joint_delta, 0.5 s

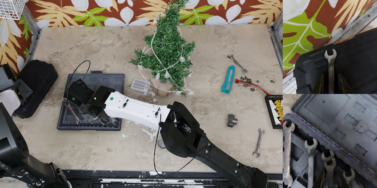R joints 65 151 139 -51 17 24, 299 228 38, 43 27 -86, 58 -81 4, 20. L joints 29 90 49 -8 -12 -17, 337 524 82, 46 49 -74, 74 -67 2, 21. Camera -119 1 853, 50 5 -86, 2 -100 -4

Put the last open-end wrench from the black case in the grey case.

R500485495521499502480 L499508497475501498479
